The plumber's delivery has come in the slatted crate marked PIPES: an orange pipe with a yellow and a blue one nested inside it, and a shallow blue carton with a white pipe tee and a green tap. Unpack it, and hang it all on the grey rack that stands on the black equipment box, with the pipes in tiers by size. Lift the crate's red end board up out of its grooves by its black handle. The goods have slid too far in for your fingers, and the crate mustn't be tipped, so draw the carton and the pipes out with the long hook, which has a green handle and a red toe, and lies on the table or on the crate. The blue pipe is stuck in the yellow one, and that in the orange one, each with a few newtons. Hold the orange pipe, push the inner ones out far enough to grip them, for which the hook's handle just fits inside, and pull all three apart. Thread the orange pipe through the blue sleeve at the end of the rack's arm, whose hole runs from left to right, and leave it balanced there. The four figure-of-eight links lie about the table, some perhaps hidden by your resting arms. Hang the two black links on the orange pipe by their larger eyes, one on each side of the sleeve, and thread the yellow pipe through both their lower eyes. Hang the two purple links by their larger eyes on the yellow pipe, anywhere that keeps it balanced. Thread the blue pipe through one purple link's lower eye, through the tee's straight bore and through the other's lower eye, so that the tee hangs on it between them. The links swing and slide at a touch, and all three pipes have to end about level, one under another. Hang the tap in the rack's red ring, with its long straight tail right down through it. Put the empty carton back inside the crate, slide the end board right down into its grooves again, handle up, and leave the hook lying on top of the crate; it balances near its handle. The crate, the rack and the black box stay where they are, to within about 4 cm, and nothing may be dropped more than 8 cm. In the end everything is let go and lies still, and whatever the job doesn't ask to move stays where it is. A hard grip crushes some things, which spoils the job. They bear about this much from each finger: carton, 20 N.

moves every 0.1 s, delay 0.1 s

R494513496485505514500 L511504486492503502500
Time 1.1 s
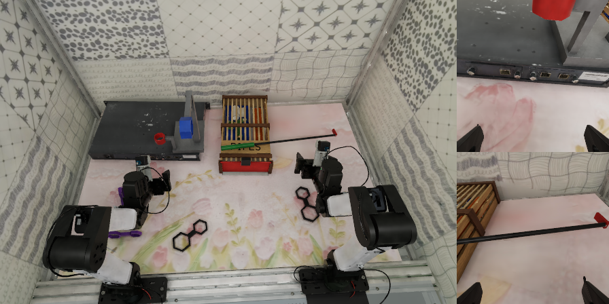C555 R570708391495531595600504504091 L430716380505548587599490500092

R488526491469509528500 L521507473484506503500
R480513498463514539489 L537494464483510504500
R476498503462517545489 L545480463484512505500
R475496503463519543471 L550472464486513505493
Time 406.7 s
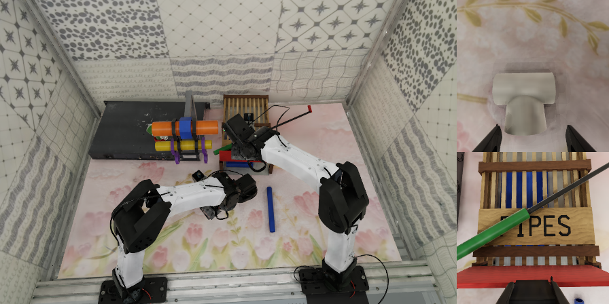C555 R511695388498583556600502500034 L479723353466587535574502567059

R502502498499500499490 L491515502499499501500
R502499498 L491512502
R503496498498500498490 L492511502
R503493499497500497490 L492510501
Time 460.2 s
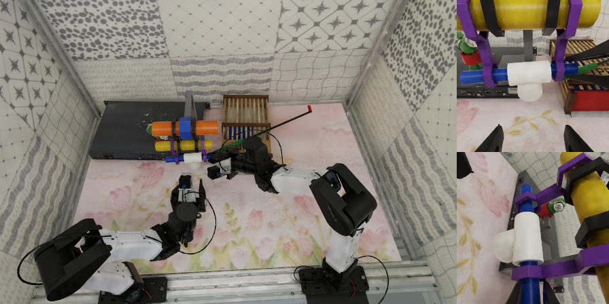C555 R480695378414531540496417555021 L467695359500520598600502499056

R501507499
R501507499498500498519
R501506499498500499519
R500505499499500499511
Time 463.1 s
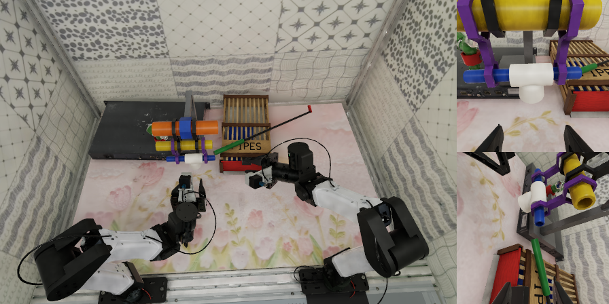C555 R512692366415535540494419558039 L467695360500519598600501499056

R508491487
R509490488
R508488488501498502500
R506489488501498502500
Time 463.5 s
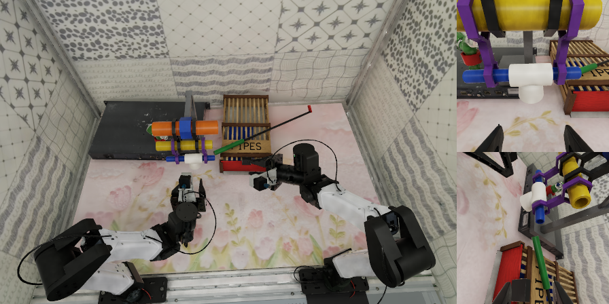C555 R514691364415535540494419558039 L467695360500519598600501499056

R506490488501498502500
R506489489501498502500
R505489490502498502500
R503491492501497502500
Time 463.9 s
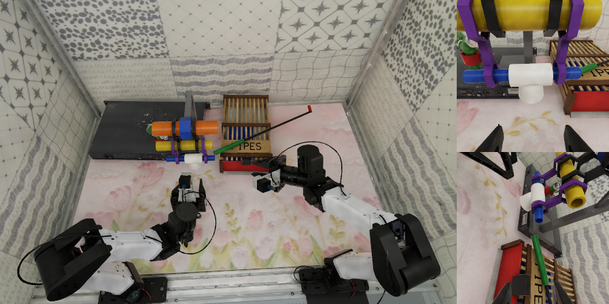C555 R516689362415534541495418557039 L467695360500519598600501499056

R501493493501497501500
R500494494
R500493495
R500492495501498502500
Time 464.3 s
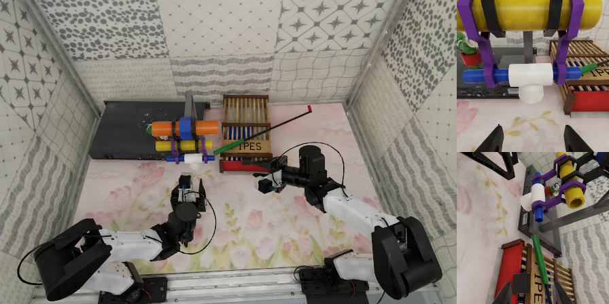C555 R517689362415534540494418558039 L467695360500519598600501499056

R500493496
R500494497
R500498499
hold
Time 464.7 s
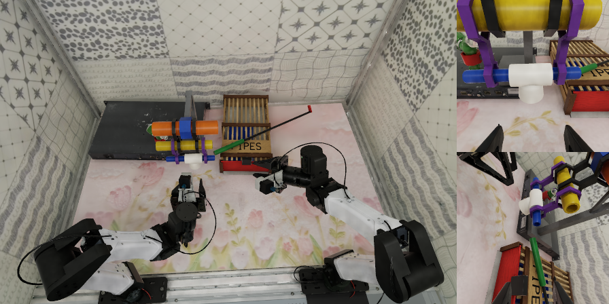C555 R517687361414533539494417556039 L467695360500519598600501499056

hold
hold
hold
hold
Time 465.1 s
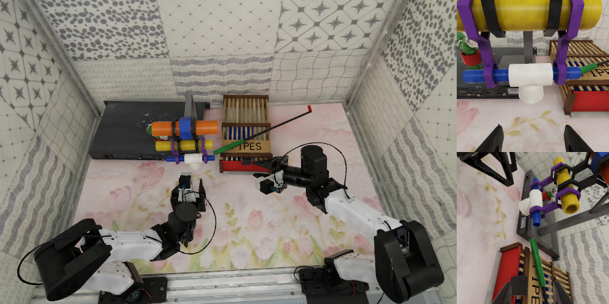C555 R517687361414532539494418556039 L467695360500519598600501499056

hold
hold
hold
hold
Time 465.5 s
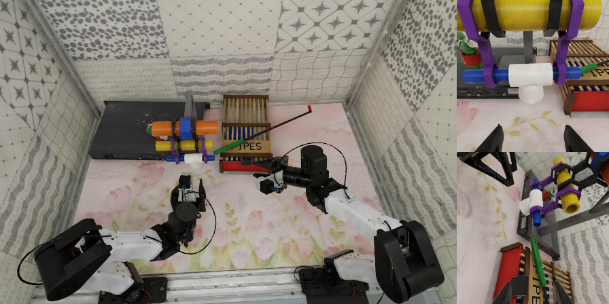C555 R517688361414533539495418557039 L467695360500519598600501499056

hold
hold
hold
hold
